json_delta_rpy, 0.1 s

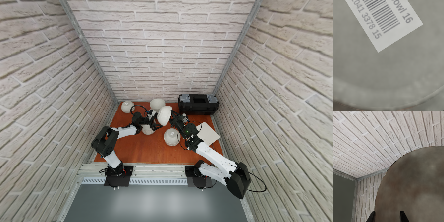R 299 -85 371, 83 52 20, -7 47 -88, 24. L 300 -16 255, -4 -100 7, -99 5 15, 93. Camera -112 -50 877, 64 0 -77, 1 -100 1

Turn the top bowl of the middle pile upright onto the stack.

{"right": {"position": {"x": 1.8, "y": -2.1, "z": -2.3}, "rotation": {"roll": -0.5, "pitch": 0.0, "yaw": -0.8}, "grip": 0.00}, "left": {"position": {"x": -2.0, "y": -0.5, "z": 2.1}, "rotation": {"roll": 0.1, "pitch": 0.4, "yaw": -0.8}}}
